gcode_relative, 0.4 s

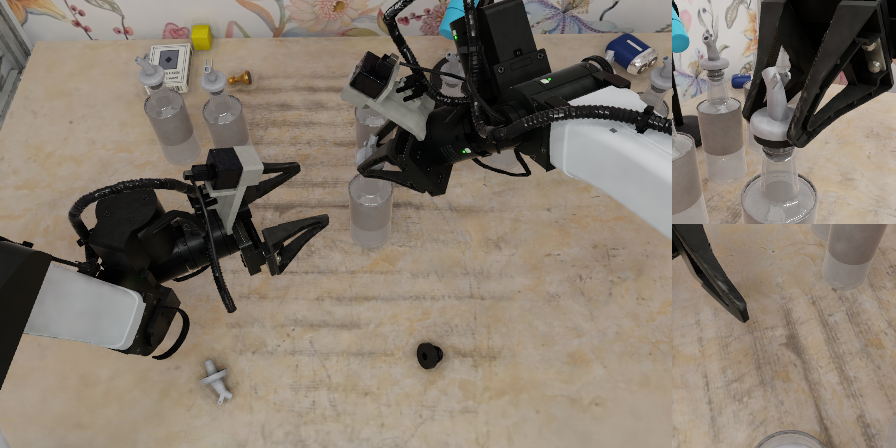R 411 -5 163, 21 75 -63, 96 -28 -1, 31. L 371 71 147, 45 -89 0, -89 -45 0, 74. Camera -8 0 705, 52 5 -85, 3 -100 -4

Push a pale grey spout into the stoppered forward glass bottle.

T1 G91 G1 X-0.3 Y0.0 Z-0.2 A0.0 B0.0 C0.0 S11.7
T2 G91 G1 X-0.2 Y0.0 Z-0.3 A0.0 B0.1 C0.1 S74.8
